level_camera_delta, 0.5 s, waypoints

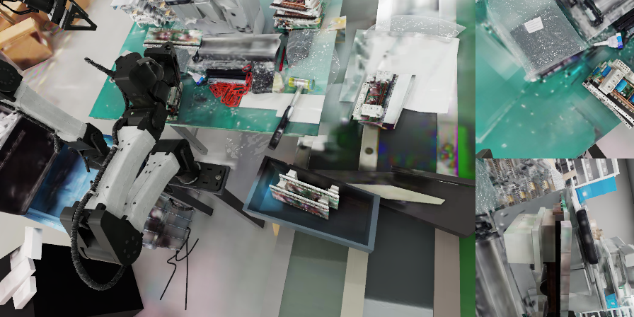R -338 449 550, 3 12 99, 32 -94 11, 7. L -574 386 667, 38 91 19, 61 -9 -79, 93. Camera 668, -29 87 41, 95 32 0

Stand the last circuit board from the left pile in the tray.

R600501463500562552493 L501499500501501499501
